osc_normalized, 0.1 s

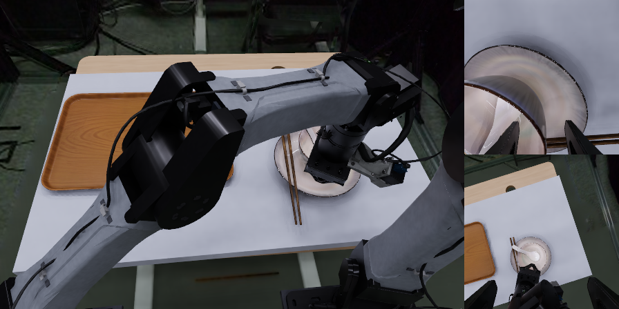R 312 -312 356, 44 -12 -89, -28 -96 -1, 92. L 238 -237 65, 19 -12 -97, -85 49 -22, 48. Camera -84 -5 564, 59 -10 -80, -10 -99 5

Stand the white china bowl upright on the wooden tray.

[0.000, 0.000, 0.000, 0.000, 0.000, 0.000, -1.00, 0.000, 0.000, 0.000, 0.000, 0.000, 0.000, -0.03]
